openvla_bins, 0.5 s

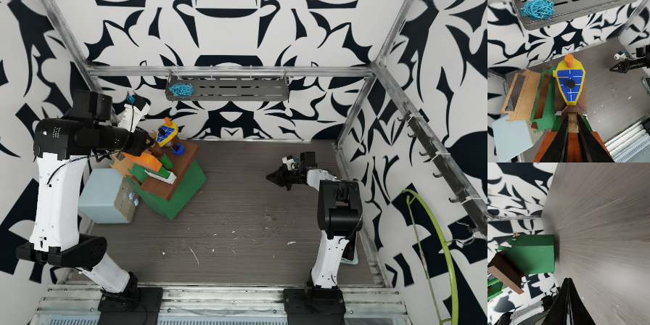R 108 64 984, -82 5 57, 44 69 57, 0. L -278 -62 671, 32 -2 95, 91 30 -30, 14. Camera 914, 1 -62 -78

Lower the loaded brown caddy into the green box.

128 128 128 128 128 128 0 129 129 130 125 127 129 0
